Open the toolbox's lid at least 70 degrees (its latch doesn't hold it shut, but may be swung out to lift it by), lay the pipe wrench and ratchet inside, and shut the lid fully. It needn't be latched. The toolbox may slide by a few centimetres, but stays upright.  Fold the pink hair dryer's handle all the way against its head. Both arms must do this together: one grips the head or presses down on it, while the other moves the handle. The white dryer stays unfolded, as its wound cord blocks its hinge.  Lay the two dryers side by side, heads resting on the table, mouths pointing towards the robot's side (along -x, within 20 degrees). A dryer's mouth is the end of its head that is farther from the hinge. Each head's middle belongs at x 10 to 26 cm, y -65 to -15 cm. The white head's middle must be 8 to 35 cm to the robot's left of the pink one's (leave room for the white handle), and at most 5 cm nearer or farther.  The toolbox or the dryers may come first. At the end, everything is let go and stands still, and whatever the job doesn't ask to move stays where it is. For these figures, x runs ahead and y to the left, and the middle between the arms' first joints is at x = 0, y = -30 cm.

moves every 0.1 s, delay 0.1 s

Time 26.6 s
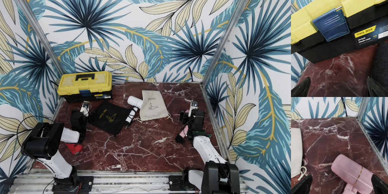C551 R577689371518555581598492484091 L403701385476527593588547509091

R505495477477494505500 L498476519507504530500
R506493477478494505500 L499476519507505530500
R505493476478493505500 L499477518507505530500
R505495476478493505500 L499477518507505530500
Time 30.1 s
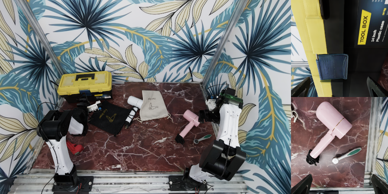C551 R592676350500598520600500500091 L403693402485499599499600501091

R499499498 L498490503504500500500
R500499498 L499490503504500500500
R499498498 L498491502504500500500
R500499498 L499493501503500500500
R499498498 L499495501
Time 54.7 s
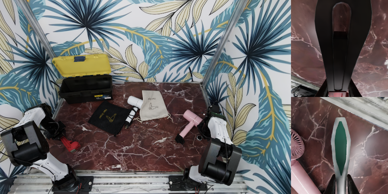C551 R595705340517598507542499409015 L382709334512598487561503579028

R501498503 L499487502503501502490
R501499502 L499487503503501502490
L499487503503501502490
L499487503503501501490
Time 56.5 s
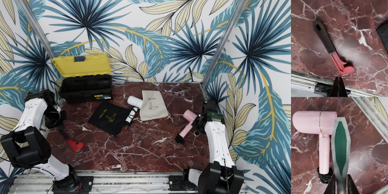C551 R584688344518595527577504437015 L387690343503600495589500546000

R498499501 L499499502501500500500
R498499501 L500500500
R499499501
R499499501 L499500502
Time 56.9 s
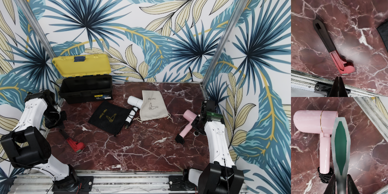C551 R583688344517595527577504437015 L388690342503600494589500546000

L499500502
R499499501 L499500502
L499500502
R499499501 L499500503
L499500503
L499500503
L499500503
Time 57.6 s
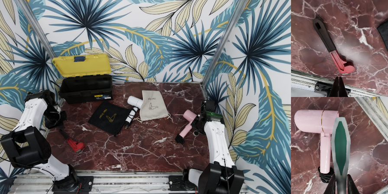C551 R583688344517595528578504438015 L388690342503600494589500546000

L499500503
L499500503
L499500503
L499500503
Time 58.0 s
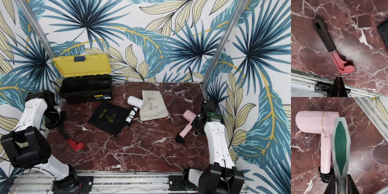C551 R583688344518594528578504437015 L388691342504600494589500546000

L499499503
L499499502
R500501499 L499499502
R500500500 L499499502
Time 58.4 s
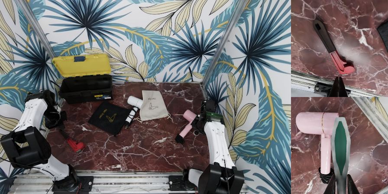C551 R583688344518594529577504437015 L387691343503600495589500546000

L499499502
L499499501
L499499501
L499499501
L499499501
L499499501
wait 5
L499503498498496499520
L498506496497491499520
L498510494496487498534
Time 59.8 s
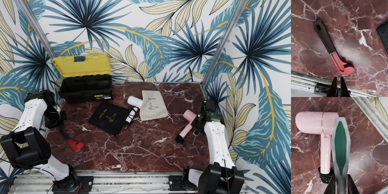C551 R583688344518594528577504437015 L387691343503600496588500548019

L498514492496484497520
L498521492496481497523
L498525493496480497513
L499523496497483497507
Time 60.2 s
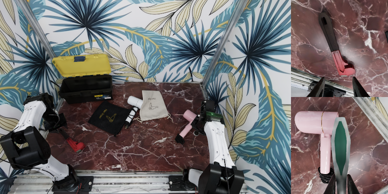C551 R583688344518594528577504437015 L386696339506599492579501561050

L499520499498485498500
L499518501498488498500
L500518501498489498500
L500517500497491498500
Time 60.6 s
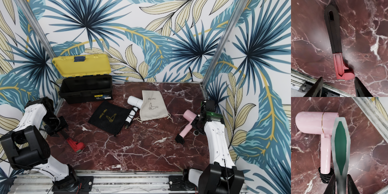C551 R583688344518594528577504437015 L385700338507599492571501570050

L500516500497492498500
L500516500497493497500
L501516499497493497500
L501516498497493497500
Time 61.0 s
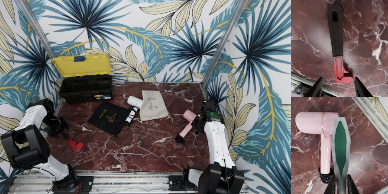C551 R583688344518594528577504437015 L385703337508599492567500575050

L502513499497495498500
L502510500497496498500
L502507501497497498500
L502507500497498498500
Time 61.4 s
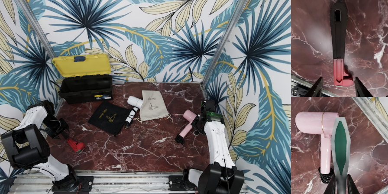C551 R583688344518594528577504437015 L385705337509599492564501577050

L502507500497498498500
L502506500497499498500
L502506499497499498500
L502506499497499498500
L502506499497499498500
L502507499497499498500
L502507499497499498500
L502505499497499498500
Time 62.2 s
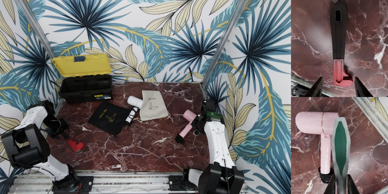C551 R583688344518594528577504437015 L385705337509599491564501577050

L502504500498499498500
L502504500498499498500
L502504500
L502504499
L502503499
L501503499
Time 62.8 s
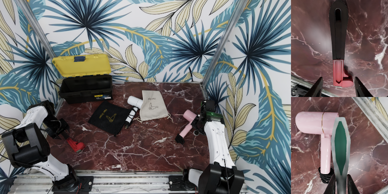C551 R583688344518594528577504437015 L385706337510599491564501577050

L501502500
L501502500
L501502499
hold
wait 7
